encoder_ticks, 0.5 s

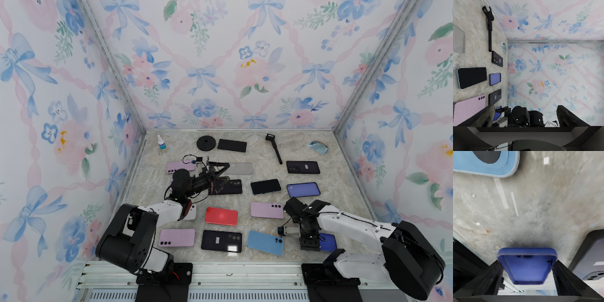R joints 37 74 32 -57 10 -45, 121 -251 22, -3 -23 -97, 99 -13 0, 70. L joints -18 84 27 57 45 -89, 315 77 215, 45 -89 1, 0 1 100, 91. Camera -117 75 885, 63 0 -78, 0 -100 0
2465,2884,2409,1394,2161,1537,70,1840,3001,2357,2696,2556,1031,91

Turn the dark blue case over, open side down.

2440,2854,2594,1320,2068,1725,30,1919,3101,2464,2662,2797,1051,92
